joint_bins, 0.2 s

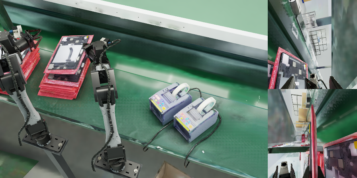R joints 30 128 86 31 -27 79, 505 186 171, 54 82 -17, 0 -20 -98, 10. L joints 44 106 66 32 64 -71, 440 402 246, 93 -35 -5, -2 -22 98, 50. Camera -379 -421 1203, 55 21 -81, 33 -94 -1

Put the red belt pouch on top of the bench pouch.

129 129 129 124 131 124 0 128 128 128 127 128 128 141
